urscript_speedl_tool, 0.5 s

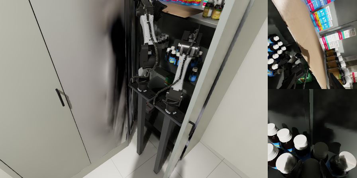R 470 576 1133, 39 40 83, 91 -1 -42, 29. L 180 260 1023, 76 13 64, 33 -92 -21, 55. Camera 696, 0 66 75, 100 0 0

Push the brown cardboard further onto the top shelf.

speedl(in_tool([0.009, 0.000, -0.004, 0.00, 0.01, 0.00]), a=5) # right
rq_move(141) # right
speedl(in_tool([-0.002, 0.007, -0.001, 0.17, -0.11, 0.66]), a=5) # left
rq_move(101) # left
